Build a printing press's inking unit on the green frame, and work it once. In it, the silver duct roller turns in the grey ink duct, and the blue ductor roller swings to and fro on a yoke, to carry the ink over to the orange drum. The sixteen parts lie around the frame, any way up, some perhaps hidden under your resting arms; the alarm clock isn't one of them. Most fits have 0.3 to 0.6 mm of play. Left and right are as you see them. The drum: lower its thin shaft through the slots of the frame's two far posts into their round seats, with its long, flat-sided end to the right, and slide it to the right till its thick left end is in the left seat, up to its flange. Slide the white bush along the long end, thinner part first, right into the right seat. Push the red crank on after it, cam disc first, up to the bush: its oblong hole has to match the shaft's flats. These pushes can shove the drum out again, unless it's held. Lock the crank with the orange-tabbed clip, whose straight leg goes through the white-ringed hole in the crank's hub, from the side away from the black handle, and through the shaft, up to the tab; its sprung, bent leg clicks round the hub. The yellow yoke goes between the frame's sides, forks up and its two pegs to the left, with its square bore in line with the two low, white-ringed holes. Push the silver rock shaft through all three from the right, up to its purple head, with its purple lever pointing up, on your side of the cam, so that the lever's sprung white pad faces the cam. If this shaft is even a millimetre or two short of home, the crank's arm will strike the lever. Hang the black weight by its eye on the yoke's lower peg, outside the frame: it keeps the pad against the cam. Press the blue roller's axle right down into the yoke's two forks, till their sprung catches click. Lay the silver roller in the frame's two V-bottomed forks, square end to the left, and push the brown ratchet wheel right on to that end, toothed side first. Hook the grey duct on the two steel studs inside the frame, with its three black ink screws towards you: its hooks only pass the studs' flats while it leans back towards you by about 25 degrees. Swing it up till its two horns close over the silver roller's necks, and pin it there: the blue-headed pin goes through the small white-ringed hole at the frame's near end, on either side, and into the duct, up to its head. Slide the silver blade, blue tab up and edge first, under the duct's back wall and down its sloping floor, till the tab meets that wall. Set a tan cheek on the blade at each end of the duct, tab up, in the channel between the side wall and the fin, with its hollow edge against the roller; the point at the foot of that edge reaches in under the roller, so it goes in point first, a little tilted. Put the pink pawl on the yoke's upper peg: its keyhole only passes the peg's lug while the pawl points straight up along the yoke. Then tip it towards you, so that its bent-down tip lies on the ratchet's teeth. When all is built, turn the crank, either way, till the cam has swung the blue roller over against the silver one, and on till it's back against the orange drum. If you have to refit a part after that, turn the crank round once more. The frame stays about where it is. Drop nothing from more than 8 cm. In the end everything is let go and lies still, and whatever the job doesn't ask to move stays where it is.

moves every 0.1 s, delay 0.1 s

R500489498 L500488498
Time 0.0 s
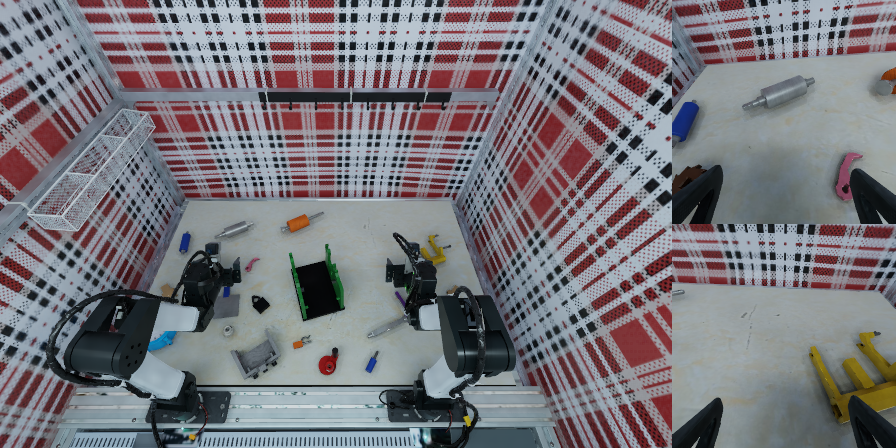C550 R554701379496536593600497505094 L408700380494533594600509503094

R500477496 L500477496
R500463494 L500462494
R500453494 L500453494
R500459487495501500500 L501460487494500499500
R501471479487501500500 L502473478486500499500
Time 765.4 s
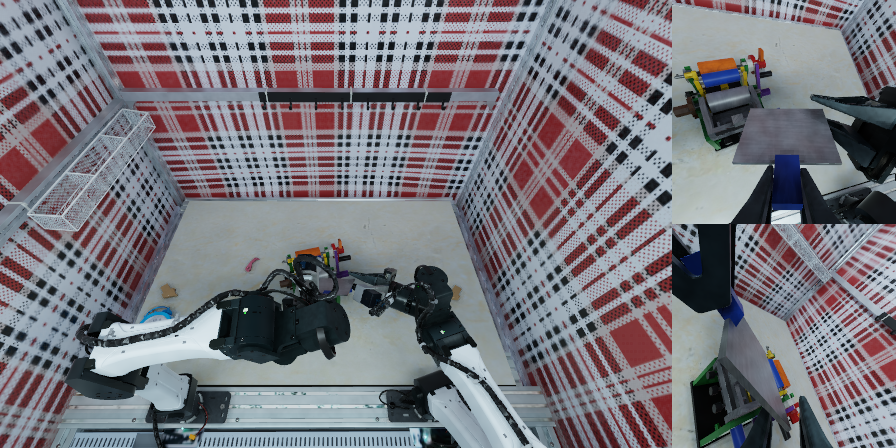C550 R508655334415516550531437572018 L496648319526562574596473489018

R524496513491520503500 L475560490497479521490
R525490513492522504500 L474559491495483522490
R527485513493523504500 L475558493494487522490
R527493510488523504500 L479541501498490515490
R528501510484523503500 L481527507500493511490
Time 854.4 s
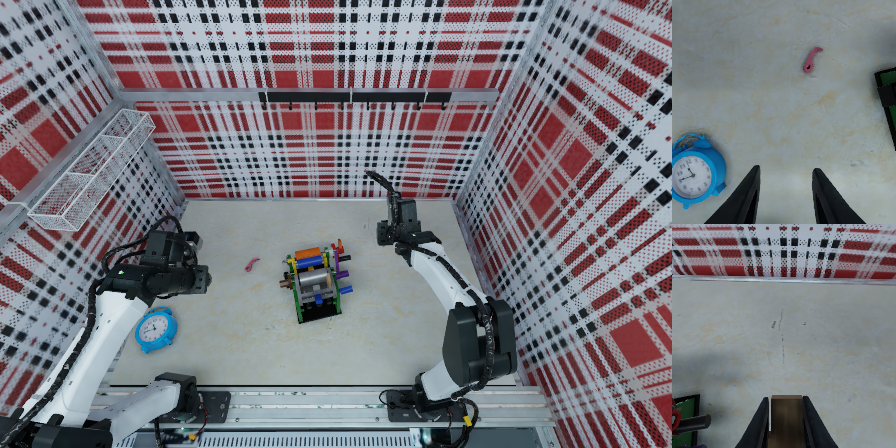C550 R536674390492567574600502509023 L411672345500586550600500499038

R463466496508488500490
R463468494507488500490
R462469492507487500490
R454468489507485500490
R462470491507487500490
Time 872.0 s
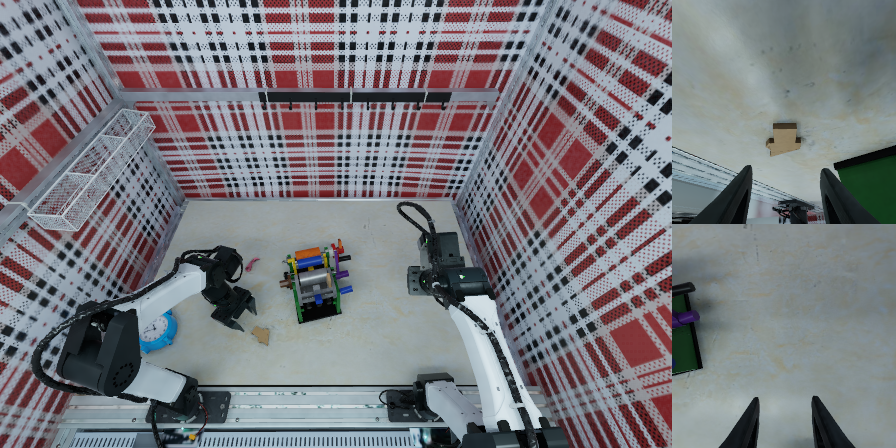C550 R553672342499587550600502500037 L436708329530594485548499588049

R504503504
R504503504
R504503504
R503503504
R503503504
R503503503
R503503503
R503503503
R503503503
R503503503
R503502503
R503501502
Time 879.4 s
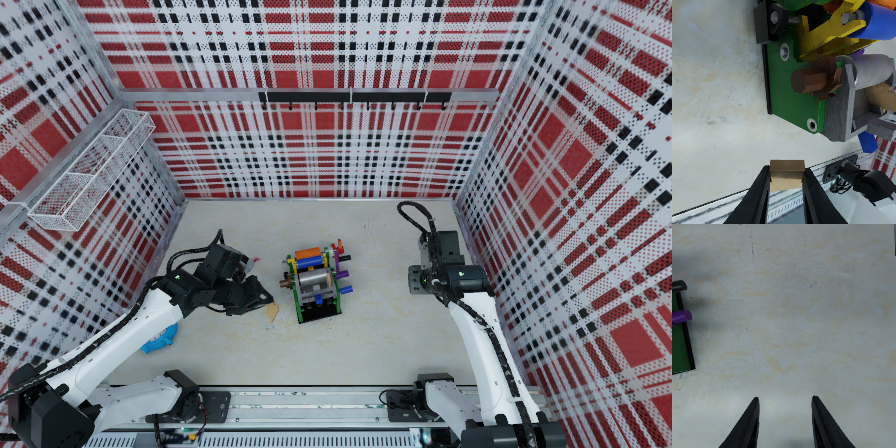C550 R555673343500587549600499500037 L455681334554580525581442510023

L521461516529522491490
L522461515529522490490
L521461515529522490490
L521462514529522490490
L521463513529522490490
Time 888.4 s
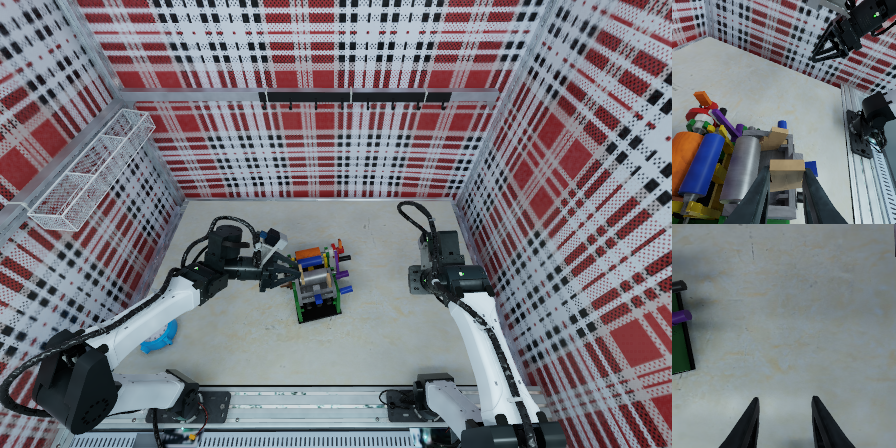C550 R555673343500587549600499500037 L476663345594532514524473407023

L500497500
L500498500
L499498500
L499498500
L500497500
L500497500
L500497500
L500497500
L500498500
L500498500
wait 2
L500502499
L500505499
L500508499
L500509499
L500512499
L499515499
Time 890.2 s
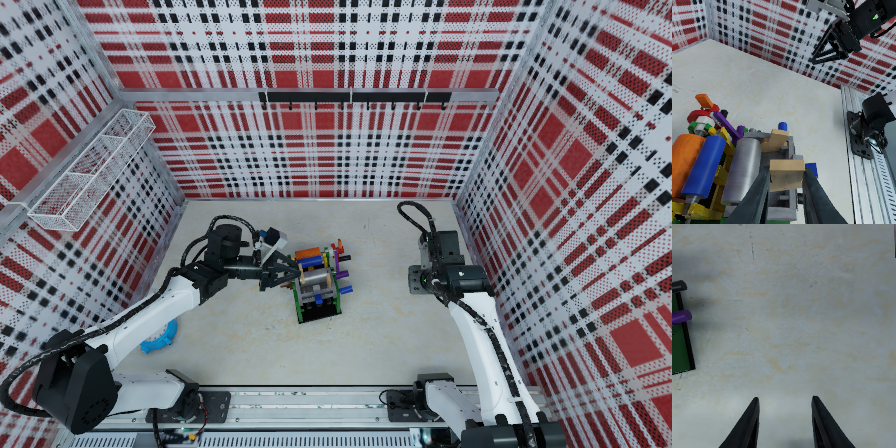C550 R555672343500587549600499500037 L476663346594532515524474406023

L499517499
L499515499
L500516499
L500517499
L500519499498501500490
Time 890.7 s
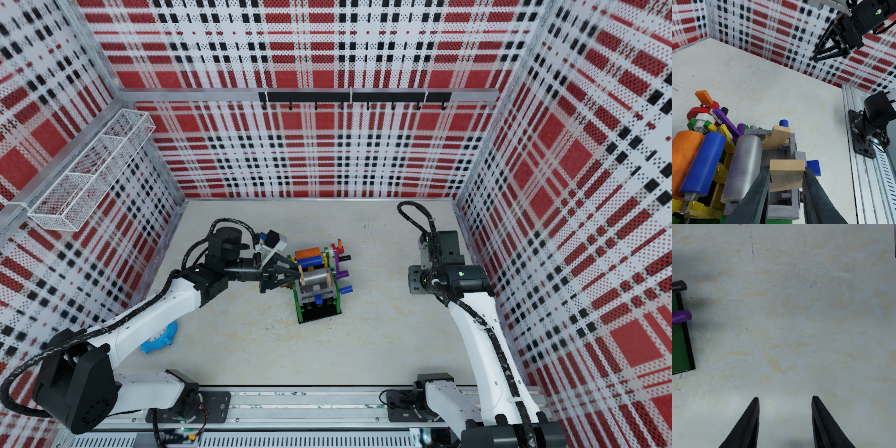C550 R555672343500587549600499500037 L476665345594531515524474406023

L500518499
L500518500
L500518499
L500519499
L500518499
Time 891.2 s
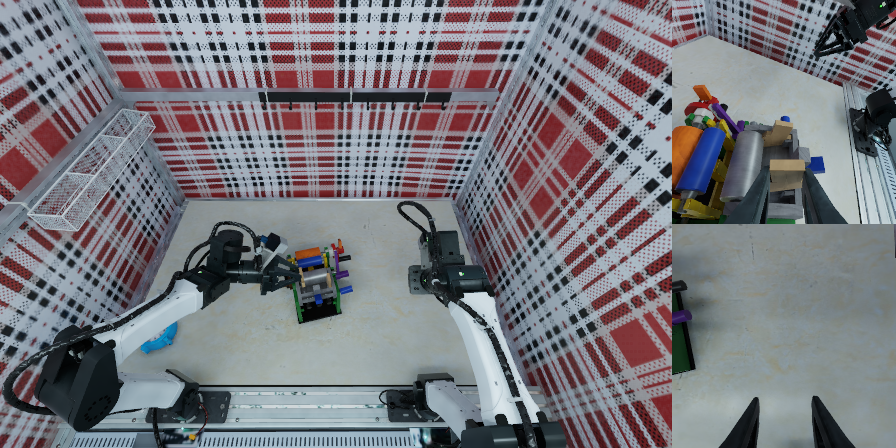C550 R555672343500587549600499500037 L476668346594531515523473406023

L499517499
L498516498
L496516498
L496515497498501501490
L495514497
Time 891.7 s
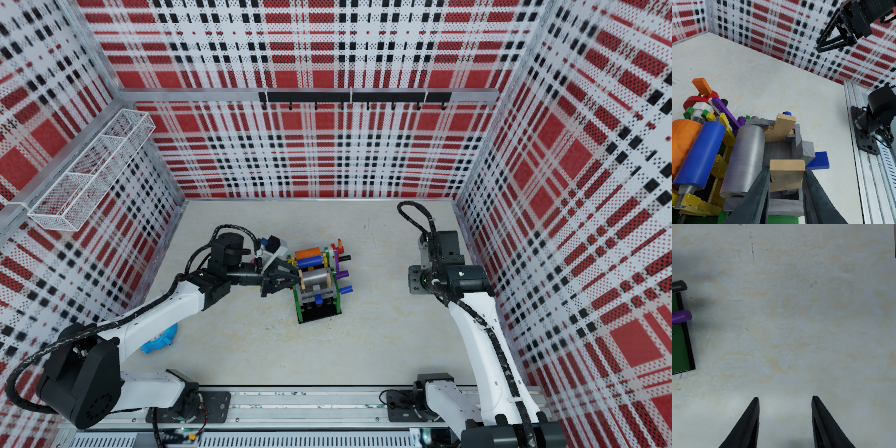C550 R555672343500587549600499500037 L475670346594531515524473407023

L495513496
L495516496
L496517495
L498518496
L499518497500501502490
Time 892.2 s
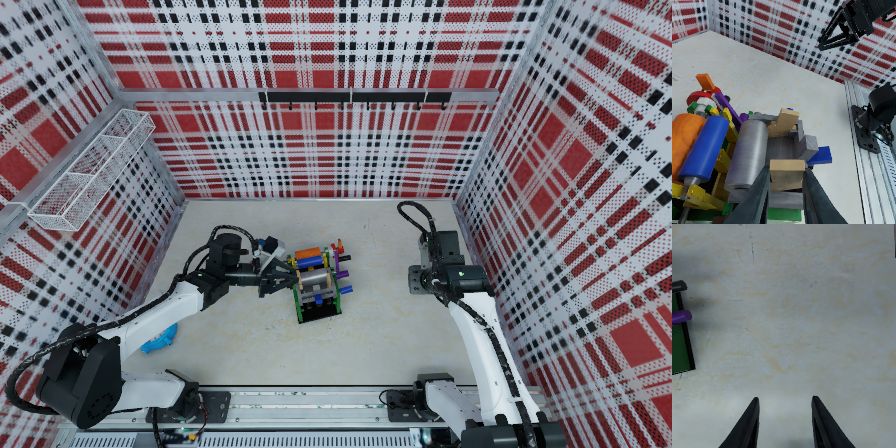C550 R555672343500587549600499500037 L474671346594531515524473407023

L499519497
L499520498
L499521498500500503490
L499522498500500503490
L499521499500500503490
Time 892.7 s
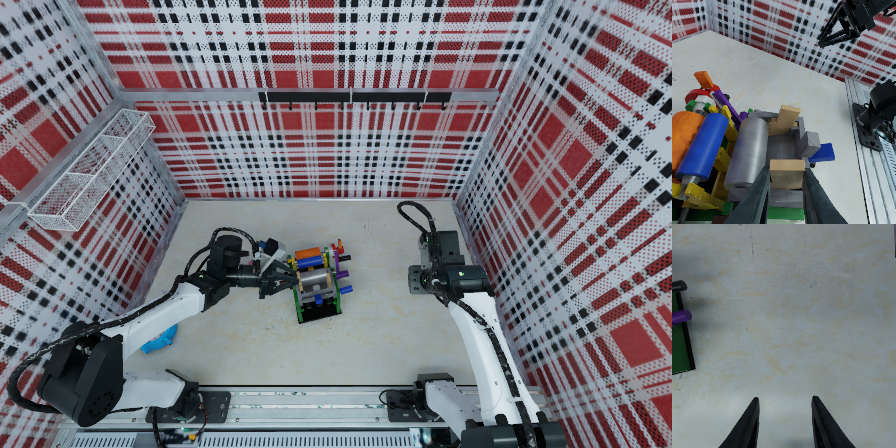C550 R555672343500587549600499500037 L474673346594531515523474406023

L500522499500500504490
L500521499500500504490
L499518499500500503490
L499516499
L499516498
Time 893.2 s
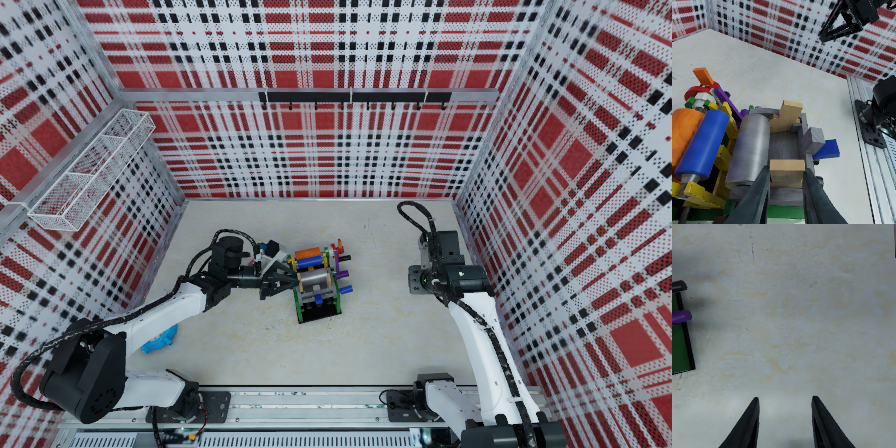C550 R555672343500587549600499500037 L474675346594532514523475406023

L499515498
L499515498
L499515498
L499515498
L499515498
L499515498
L499514498
L499512498498499502490
L499509499498499502490
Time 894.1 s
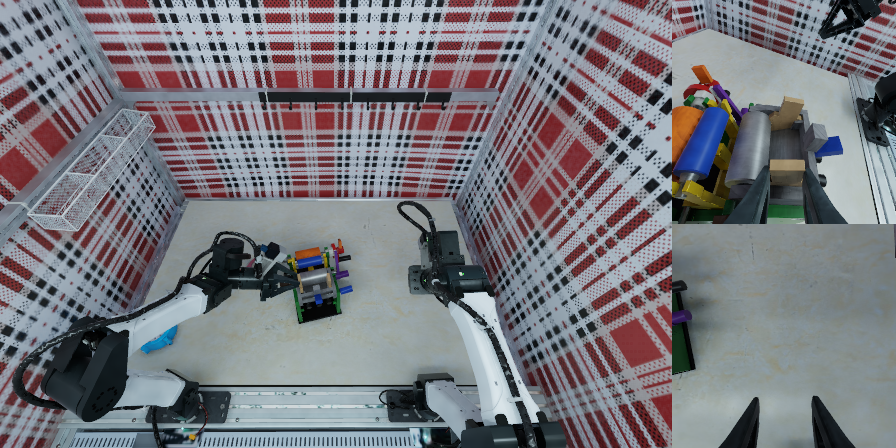C550 R555672343500587549600499500037 L474677346594532514523477405023

L499507499498499502490
L499506500498499502490
L499506499498499502490
L498506500497499502490
L498506500497499502490
L498505500497499502490
L499506500497499502490
L499505500497499502490
L499505500497499502490
L499505500497499502490
L499505500497499502490
L499505500497499502490
L499507499498499502490
L499508499499498503490
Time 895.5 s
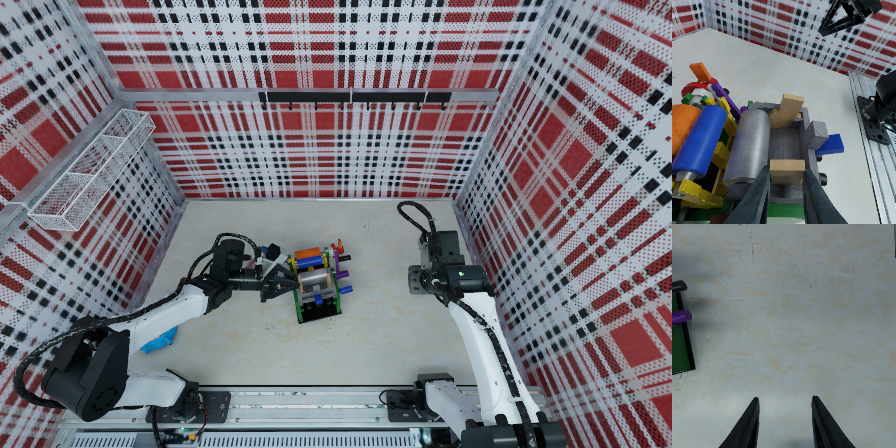C550 R555672343500587549600499500037 L474677345594532514522477405023

L499509499499498503490
L498510498500498503490
L498511498502498504490
L498512497503498505490
L498513497505497505490
L498513496506497505490
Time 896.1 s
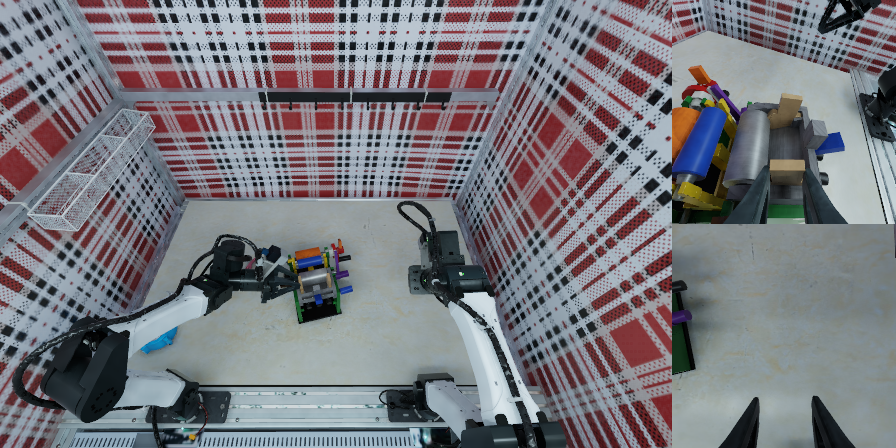C550 R555672343500587549600499500037 L474678345593533515522483404023

L498514496506497505490
L498514496506497506490
L498515496506497506490
L498515495506497506490
L498516495505498506490
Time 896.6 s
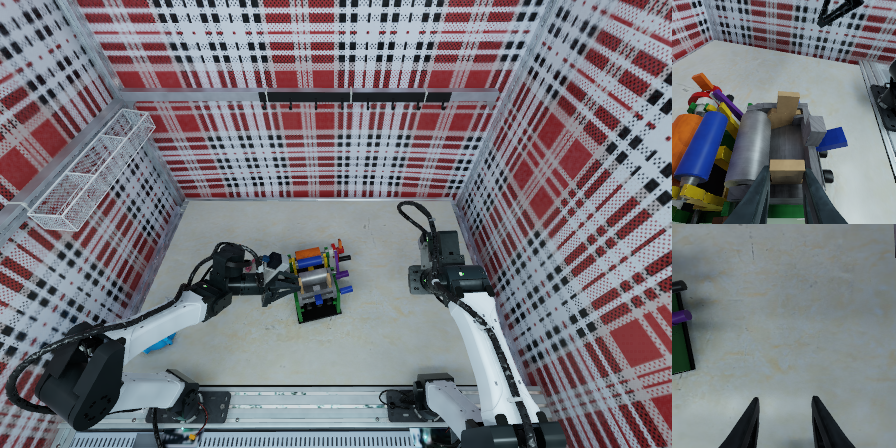C550 R555672343500587549600499500037 L475678344592533520523496403023

L498516495505498506490
L498515496502498505490
L497514497500497504490
L497514497497497503490
L497514498496497503490
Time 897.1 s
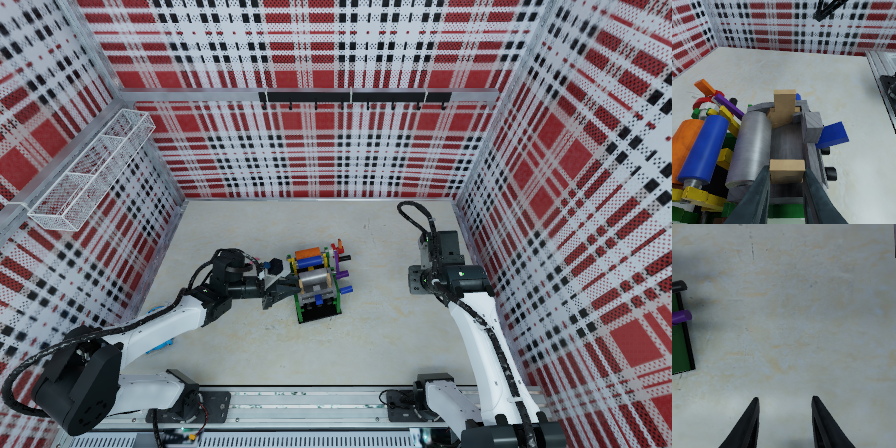C550 R555672343500587549600499500037 L475679343592533522522504403023

L497514498496497503490
L497513498496497503490
L497514498496497504490
L497513498496497504490
L498506499498499501490
L500499500501500499490
L500499500501500499524
L500499500501500499524
L500499500501500499521
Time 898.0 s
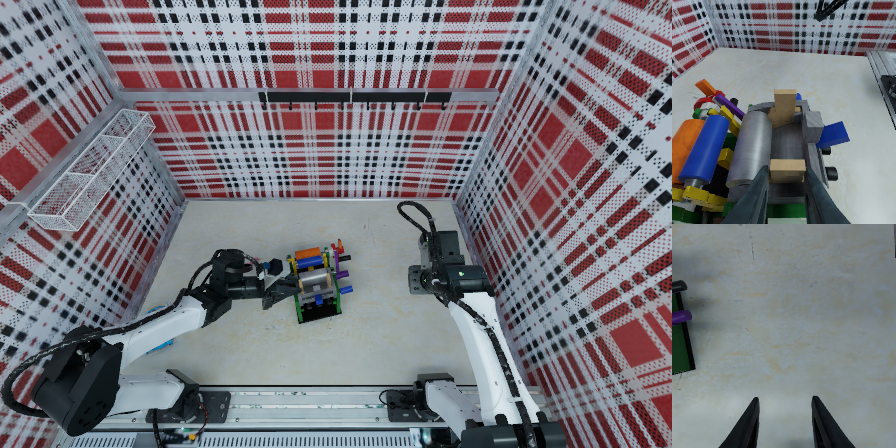C550 R555672343500587549600499500037 L475680343591534523523503403046

L501496500
L501493500502501498500
L501493500502501498500
L502493500502501498500
L502493500502501498500
L502493500502501498500
L501493500502501498500
L501493500502501498500
L502493500502501498500
L502493500502501498500
L502493500502501498500
L501493500502501498500
L502493500502501498500
L502493500502501498500
L502493500502501498500
L501493500502501498500
L501493500502501498500
L502493500502501498500
L502493500502501498500
L502493500502501498500
L501493500502501498500
L501493500502501498500
L502493500502501498500
L502493500502501498500
L502493500502501498500
L501493500502501498500
L502493500502501498500
L502493500502501498500
L502493500502501498500
L501493500502501498500
L501493500502501498500
L502493500502501498500
L491490497502501498500
L481486495502501498500
L476485492502501498500
L477485489502503499500
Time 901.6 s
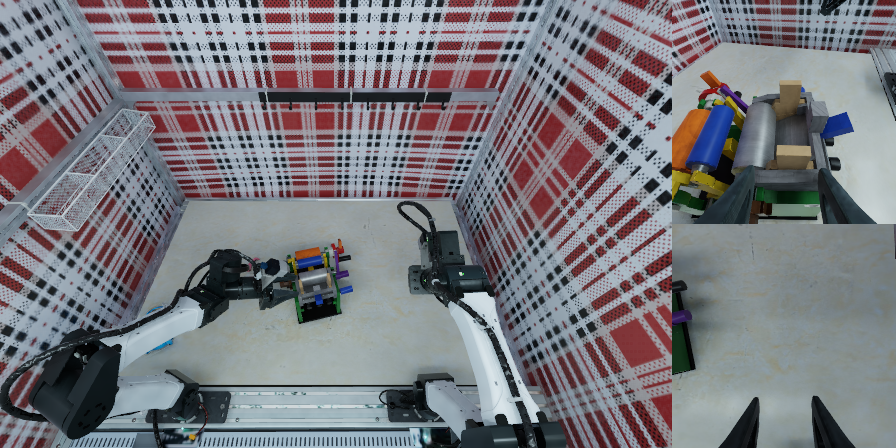C550 R555672343500587549600499500037 L470678344591533526526504404046

L480491491498502502500
L479495496495501505500
L479494508492497510500
L479490517491494513500
L478495522488492516500
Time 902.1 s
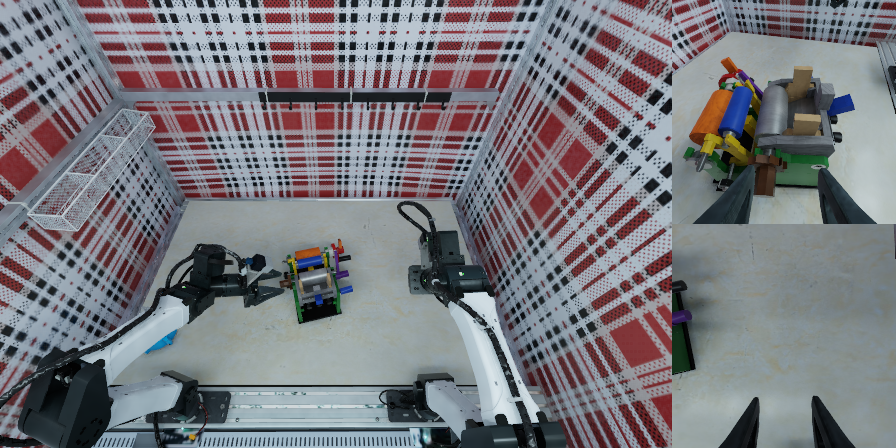C550 R555672343500587549600499500037 L462675347587541527529502404046

L475507524485490519500
L473516524482489520500
L472518523483488521500
L471517523483488521500
L471516523484488521500
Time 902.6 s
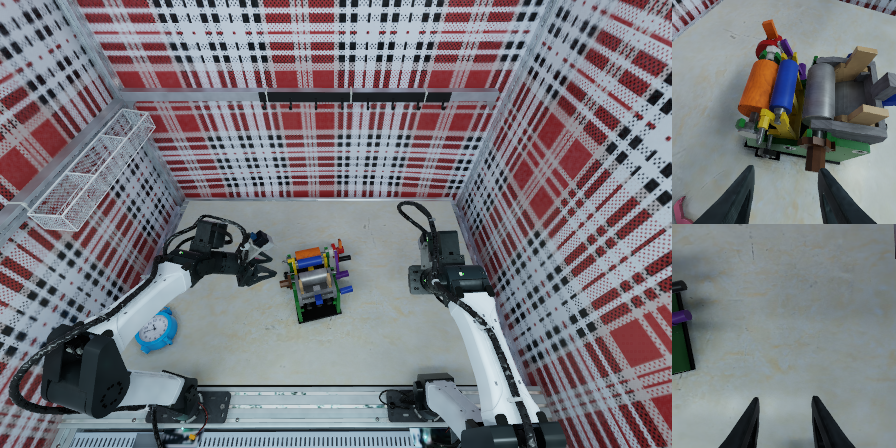C550 R555672343500587549600499500037 L454678359571564529542494410046

L470515524484487521489
L470516523484487521489
L469516522484487521493
L468516522484486521500
L468517522484486521500
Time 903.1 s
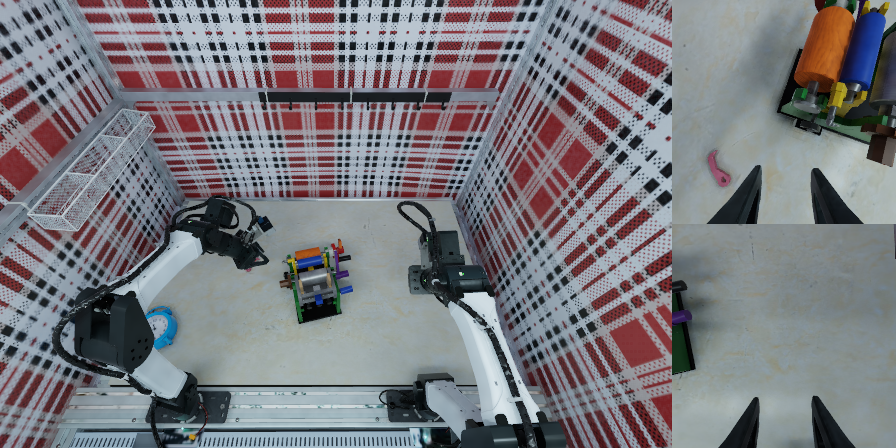C550 R555672343500587549600499500037 L445684371548584525556492418035

L468517521483485521500
L467519521483485521500
L467520520482485521500
L466523519482485521500
L467524516483485521500
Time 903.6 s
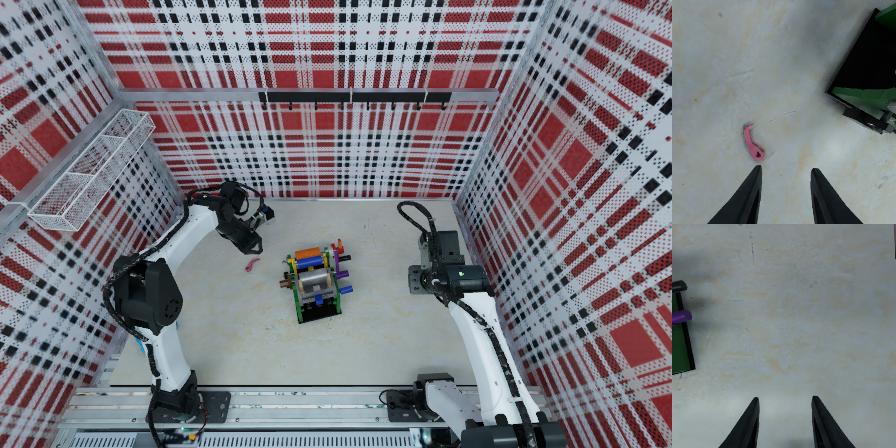C550 R555672343500587549600499500037 L436691385522596516570496428035

L473517506486488516500
L477517500488490513500
L481515498490491511500
L484516501492492509500
L486517501492493508500
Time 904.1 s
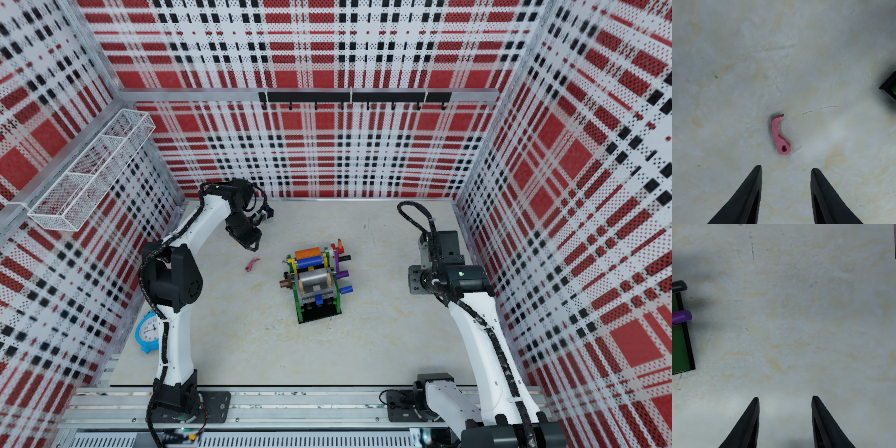C550 R555672343500587549600499500037 L430699390506600507577500436035

L489515499494495506500
L491512497496496504500
L493509496497497502500
L495510496497497501500
L495511496497497501500
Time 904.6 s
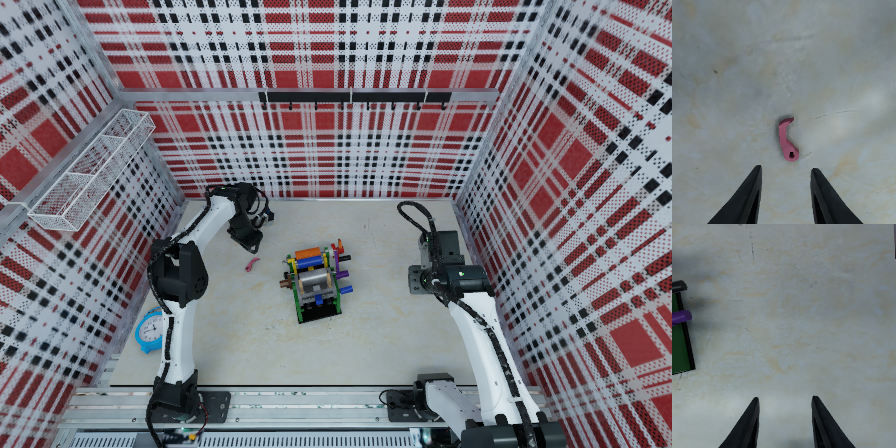C550 R555672343500587549600499500037 L428704391502600504578501438035

L495512497498497501500
L495511497498497501500
L495508497498497501500
L496504498498498501500
L496503497498498501500
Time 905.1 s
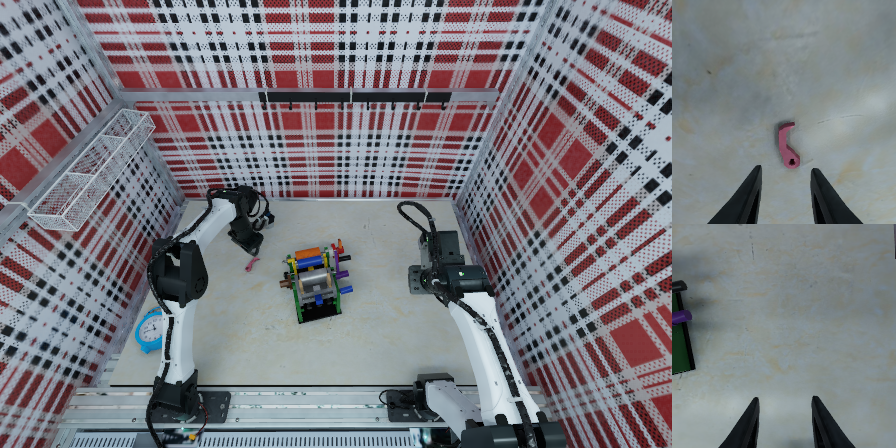C550 R555672343500587549600499500037 L428707391502600504578501438035

L495503496498498501500
L495503496498498501500
L495502495497498501500
L495501496497498501500
L496501496498498501500
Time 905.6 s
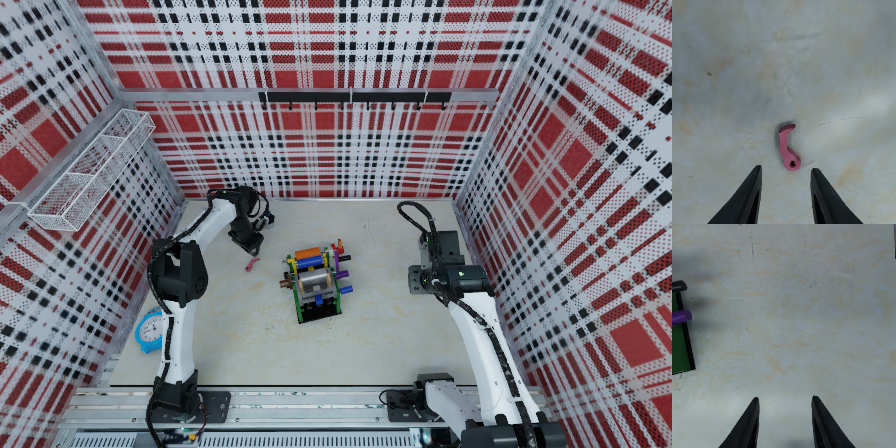C550 R555672343500587549600499500037 L428707391502600504579501438035

L496501496497498501500
L496501496498498501500
L496501496498498501500
L496501496498498501500
L495501495497498501500
L496501495497498501500
L496501495497498501500
L496501495497498501500
L496501495497498501500
L496501495497498501500
L497501496498498501500
L498500498
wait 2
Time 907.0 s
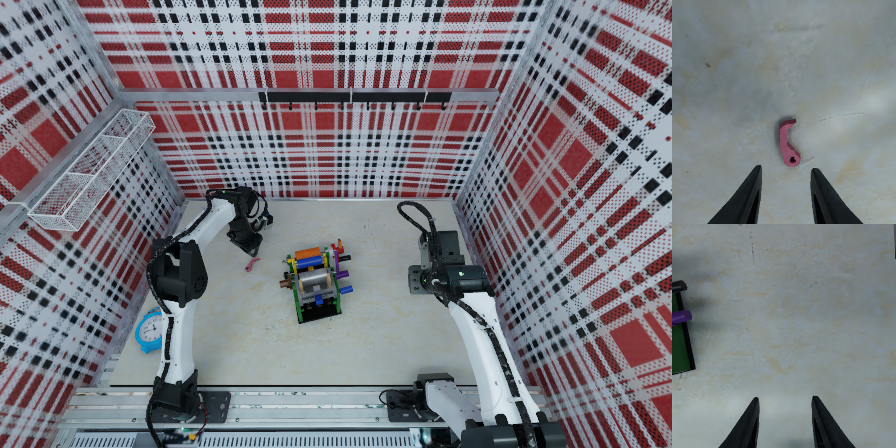C550 R555672343500587549600499500037 L427707390501600502580500440035

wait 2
L499510500
L498518500
L498519499
L498519500
L499516503
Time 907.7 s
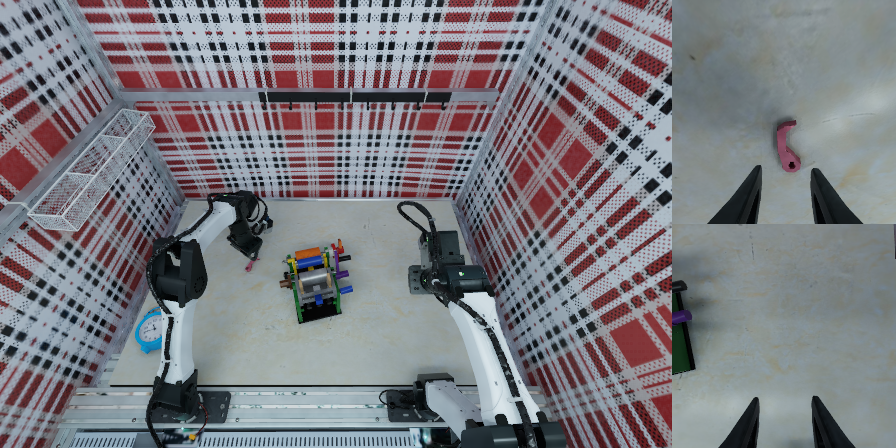C550 R555672343500587549600499500037 L426712388501600500580499440035

L499516503
L500514503
L500513503
L500512503
L500513502
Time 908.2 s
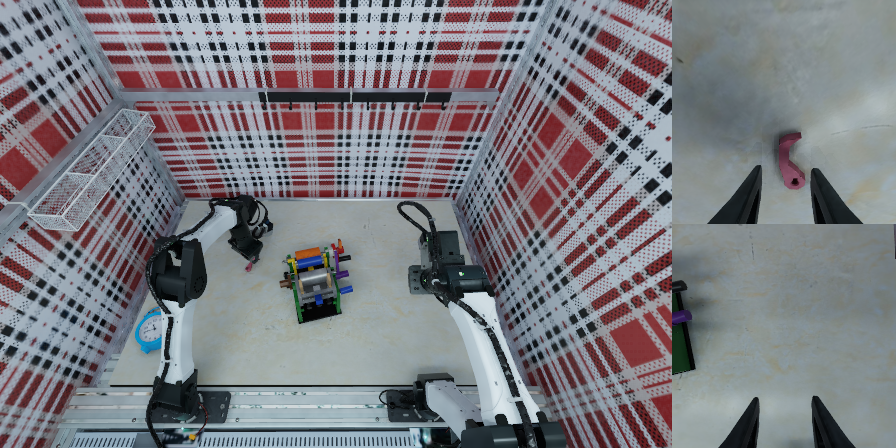C550 R555672343500587549600499500037 L426716389501600501580500440035

L500514502
L500512501
L500510500
L500507500
L500506500
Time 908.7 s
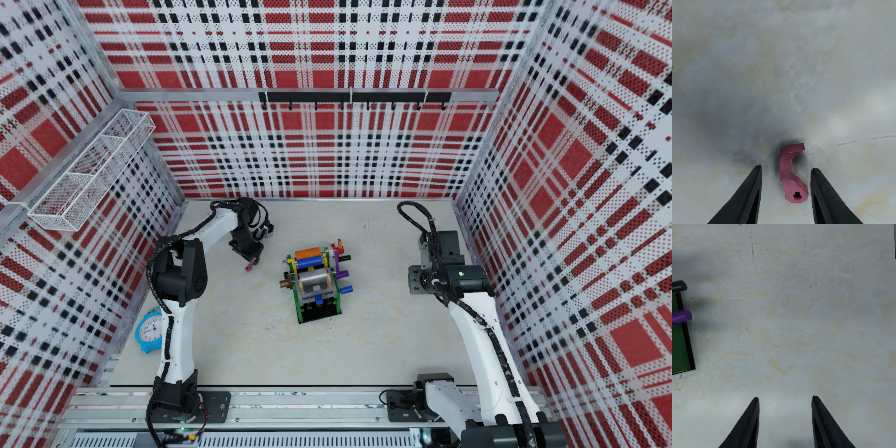C550 R555672343500587549600499500037 L426718389501600502580500440035

L500506500
L500506499
L500506499
L500506499
L500505499
L500505499
L500505499
L500505499
L500505499
L500505499
L500504499
L500503499
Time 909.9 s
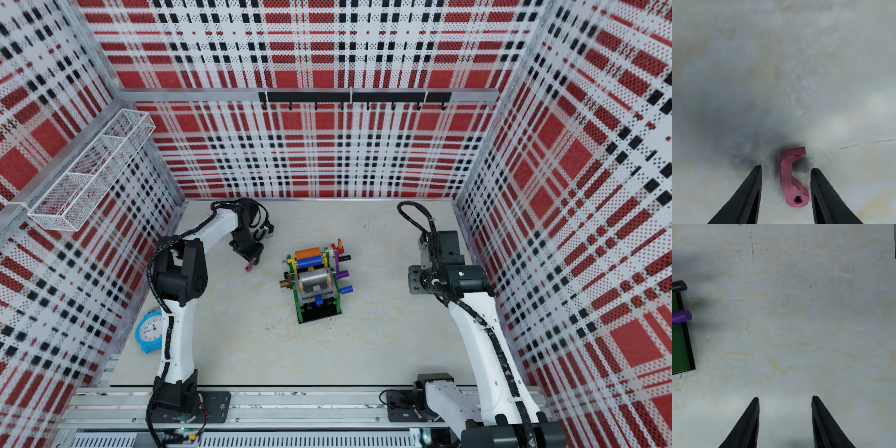C550 R555672343500587549600499500037 L426719389501600502580500440035

L500502499
hold
L500501500499501500466
L500501500500501500466
L500501500500501500486
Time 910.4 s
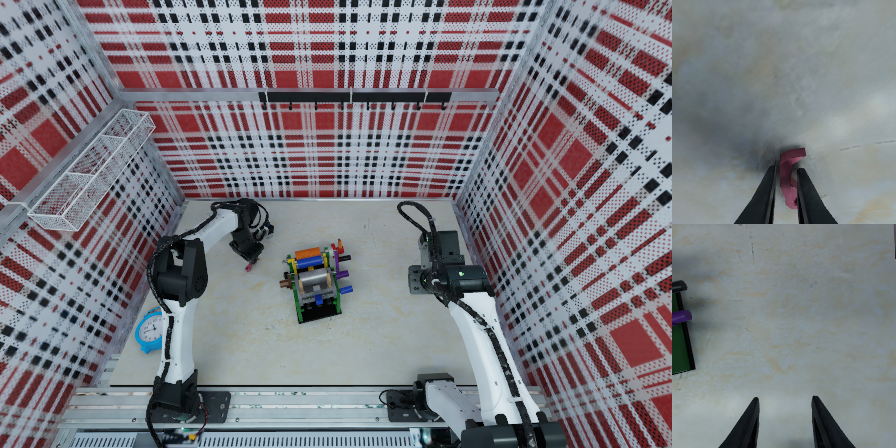C550 R555672343500587549600499500037 L426720389501600502580500440007

L500501500500501500494
L500501500500501500494
L500501500500501500494
hold
hold
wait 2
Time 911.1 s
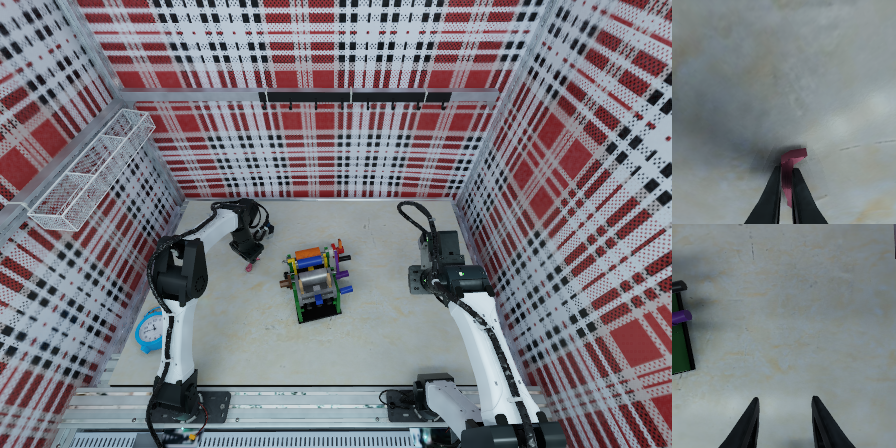C550 R555672343500587549600499500037 L426720389501600502580500440007

L500488500
L500476499
L504470504503498497494
L507466510507496493494
L512470515511493488494
L516470519515491483494
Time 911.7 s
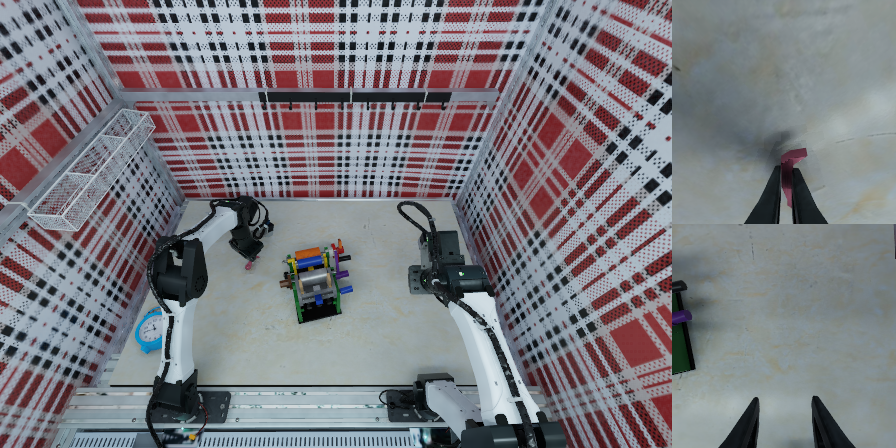C550 R555672343500587549600499500037 L426717390503600502580499441007

L519467522519490479494
L522464525521490477494
L524461527523491475494
L525459529524492475494
L524458527524493474494
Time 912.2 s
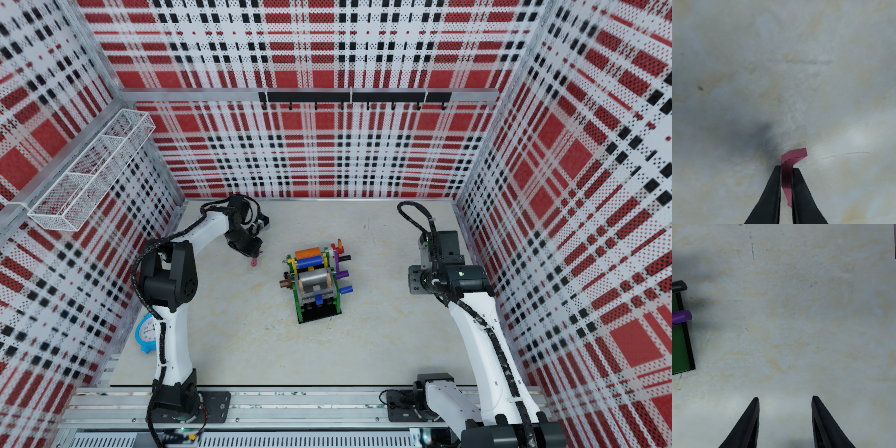C550 R555672343500587549600499500037 L430714394523596519586489449007

L524455527524494474494
L523452524525496473494
L523449522525497473494
L522444518526499473494
L521441516526500473494
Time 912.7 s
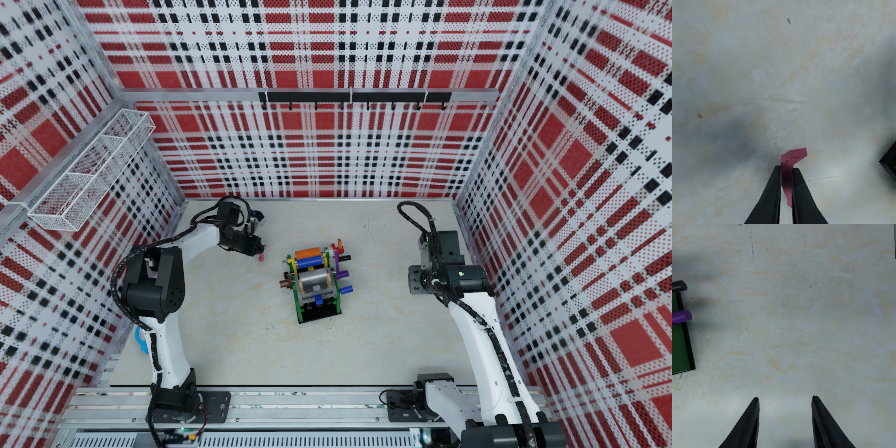C550 R555672343500587549600499500037 L435710397544582537585476453007

L521437510527502473494
L520435506527504473494
L519434499528506473494
L518432494528508474494
L517431486529510475494
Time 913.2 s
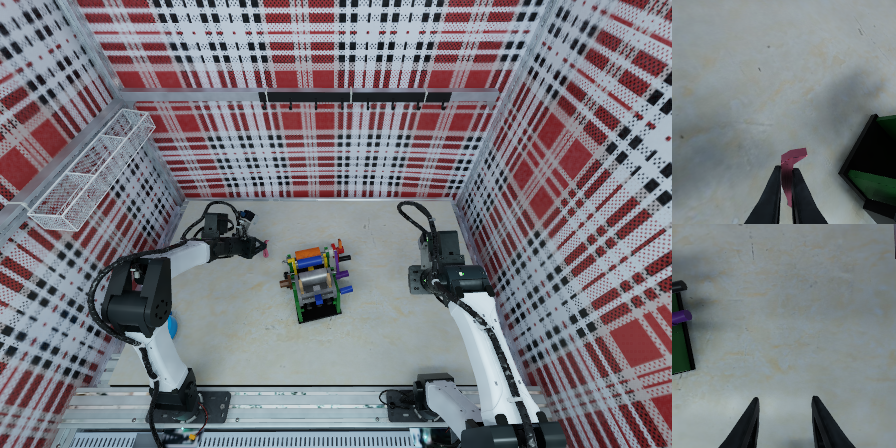C550 R555672343500587549600499500037 L439701394563558551577463448007

L516429481529512476494
L515432473529513478494
L514435468529515480494
L512443474525513485494
L511448472524513487494
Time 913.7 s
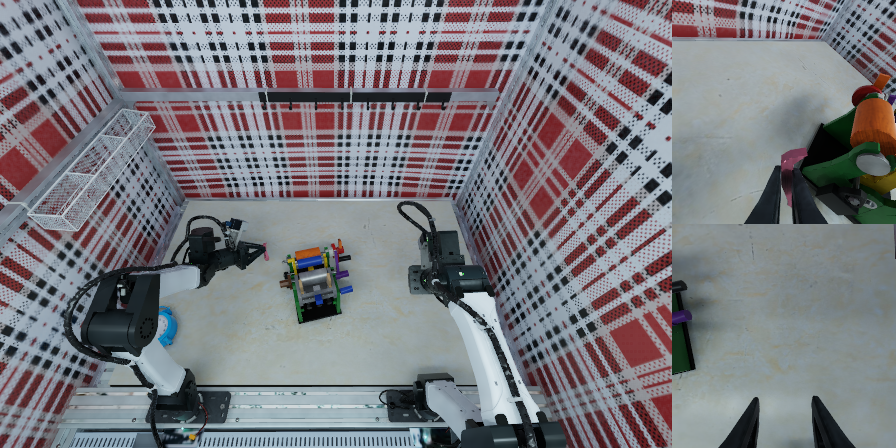C550 R555672343500587549600499500037 L442691382579531554562458433007

L510453471523513489494
L509458467522513490494
L507460473520511492494
L509462478519510494494
L510465481517509495494
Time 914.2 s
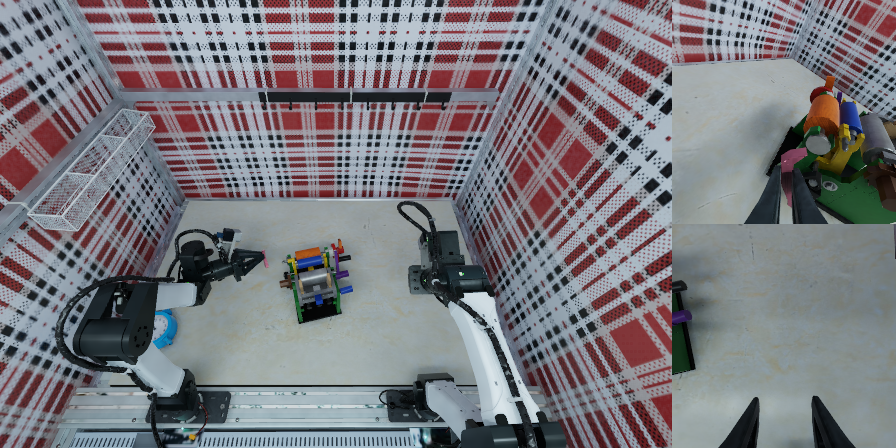C550 R555672343500587549600499500037 L444686373586515549551462423007

L511468483515508496494
L511471484514507496494
L509473487512506497494
L511474491511505498494
L513475495510505498494
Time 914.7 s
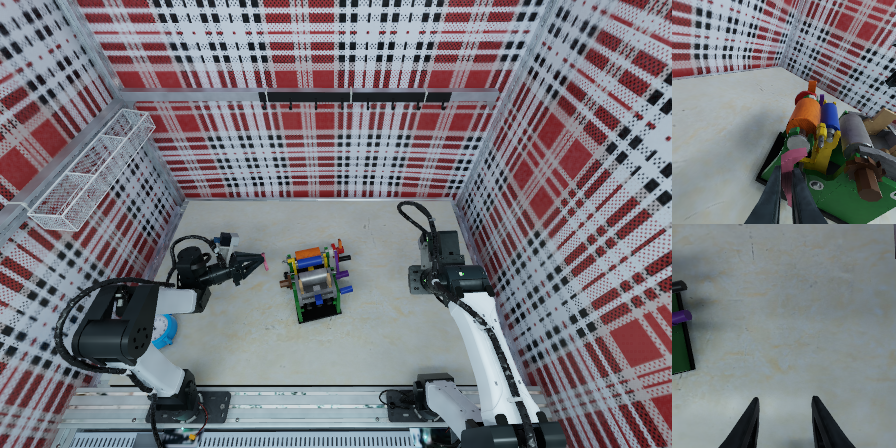C550 R555672343500587549600499500037 L445683369588510547547466419007

L514477496509504498494
L513478498508503498494
L509480500508502499494
L506481501507501499494
L504481501507501499494
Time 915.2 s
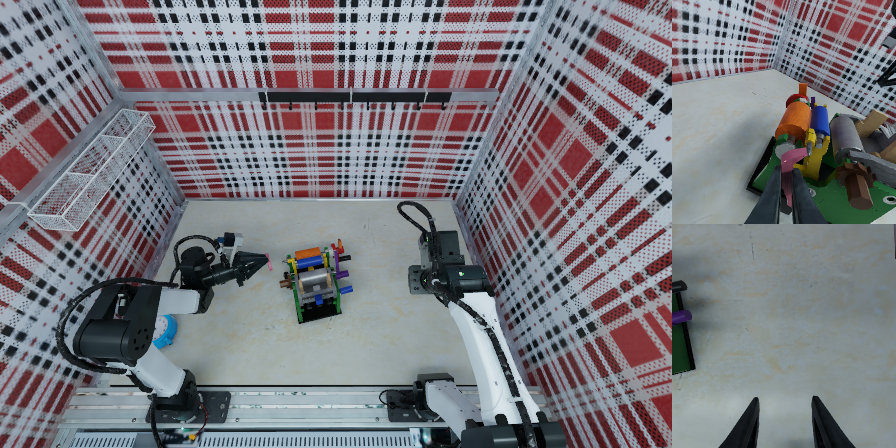C550 R555672343500587549600499500037 L448682368589508544544467417007

L504481501507501499494
L504482501507501499494
L504482501507501499494
L504482501507501499494
L504481501507501499494
L504481501507502499494
L503482501507501499494
L503483501506501499494
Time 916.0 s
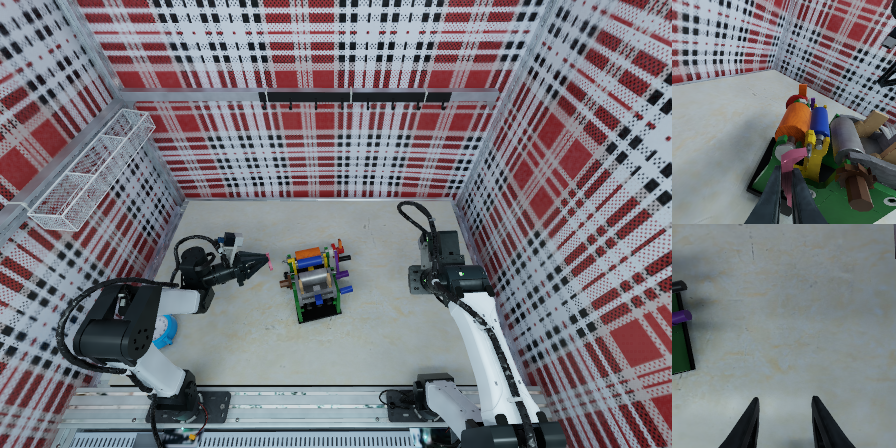C550 R555672343500587549600499500037 L448682368589508544544468416007

L503483501506501499494
L503484501506501499494
L502484501506501499494
L503484501506501499494
L502484501505501499494
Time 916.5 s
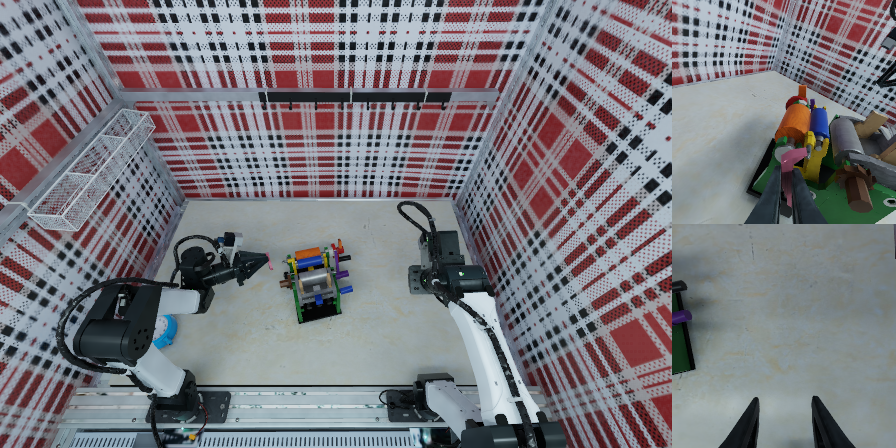C550 R555672343500587549600499500037 L448681368589507544544468416007

L502485501505501499494
L503485501505501499494
L503485501505501500494
L502485501505501500494
L502485501505501500494
L502485501506501499494
L502484501506501499494
L502484501506501499494
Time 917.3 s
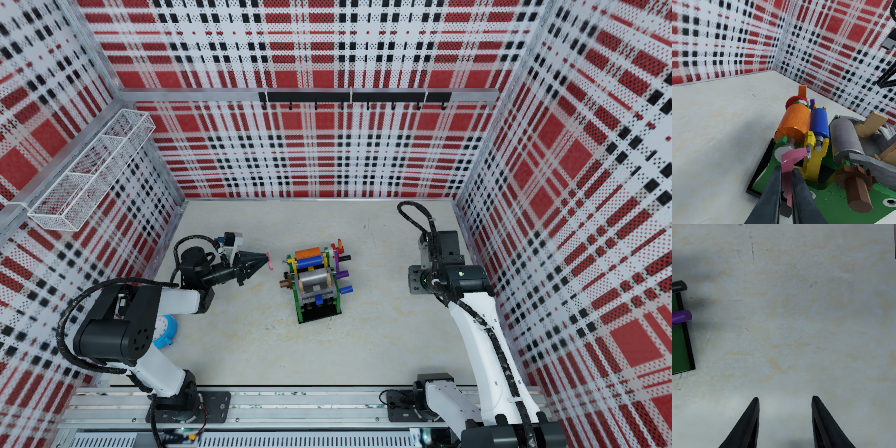C550 R555672343500587549600499500037 L449681368589507544544468416007

L502485501505501500494
L504477501508502500494
L505469501511502500494
L505469501511502500494
L505473500510502500494
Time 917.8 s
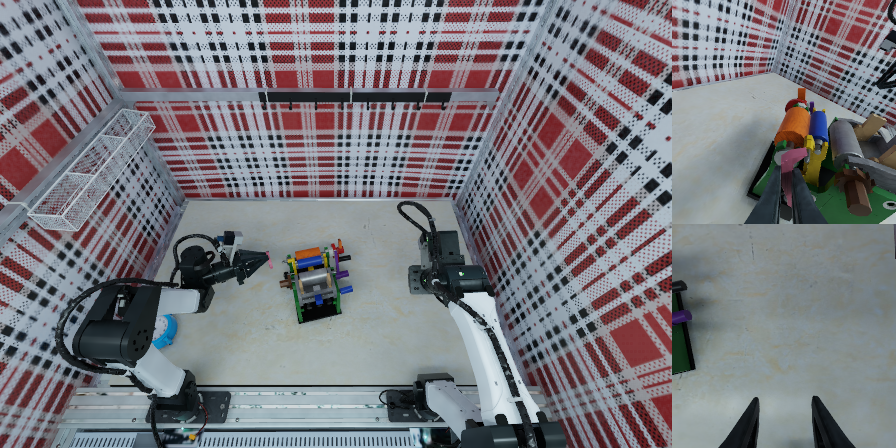C550 R555672343500587549600499500037 L449678369590506544544471415007

L503484500506501500494
L502490500504501500494
L501493500503501500494
L501496499502501500494
L500499499500500500494
L500500499
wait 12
L504500500501508498494
L507501501502515496494
L509500501502519495494
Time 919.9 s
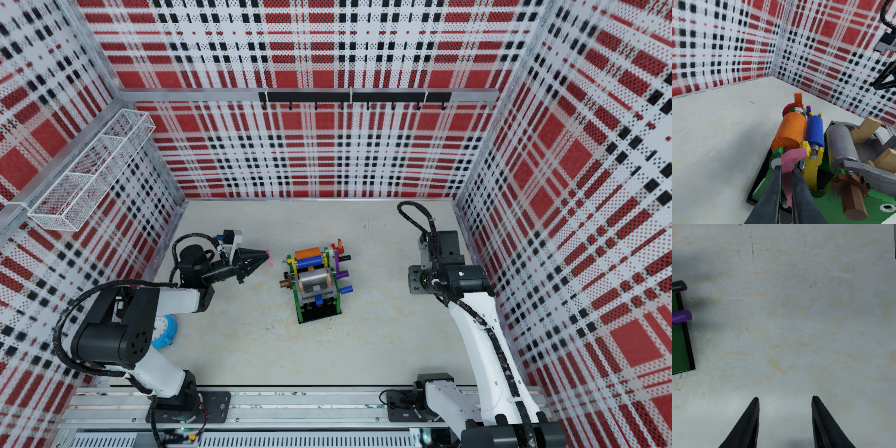C550 R555672343500587549600499500037 L450679368592505540539470413007

L510495501503519495494
L508488499505514497494
L507488499505510498494
L507491499504506499494
L507494500502504499494
